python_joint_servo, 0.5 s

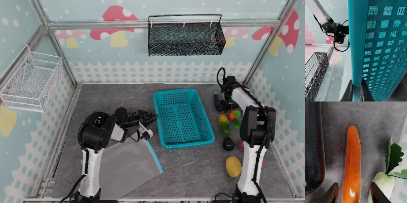R joints -4 130 107 -50 22 -16, 498 -401 50, 23 -39 -89, 11 -90 42, 51. L joints -17 128 54 74 61 90, 406 34 103, 23 -97 0, -1 0 -100, 12. Camera -121 48 887, 63 0 -78, 0 -100 0
right.servo_j([-0.069, 2.277, 1.866, -0.867, 0.380, -0.282])
right.gripper.move(0.051)
left.servo_j([-0.289, 2.242, 0.949, 1.298, 1.057, 1.566])
left.gripper.move(0.012)

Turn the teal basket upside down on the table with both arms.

right.servo_j([-0.077, 1.949, 1.439, -0.358, 0.211, -0.659])
right.gripper.move(0.052)
left.servo_j([-0.263, 2.226, 1.002, 1.226, 1.118, 1.572])
left.gripper.move(0.000)
